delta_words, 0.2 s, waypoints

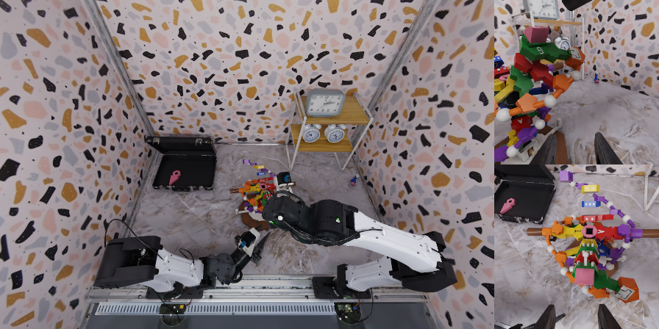R 96 566 306, -24 67 70, 97 11 23, 34. L 70 682 265, 69 -5 72, 72 0 -69, 34. Camera 879, 2 77 64, 100 -2 0

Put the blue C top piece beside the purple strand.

R up 3 away 1 tipaway 1 open 1 L right 0 tipaway 0 open 1
